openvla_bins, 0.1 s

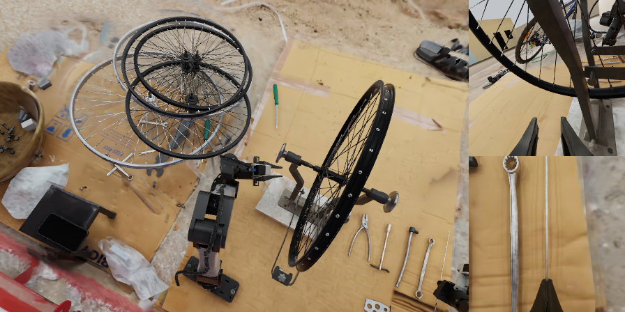R 711 442 900, 19 -2 98, 87 47 -16, 1. L 154 55 901, 100 2 -2, -2 99 -10, 26. Camera 1040, 0 -41 -91

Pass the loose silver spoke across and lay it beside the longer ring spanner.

128 130 133 128 128 128 0 126 131 124 143 128 129 73
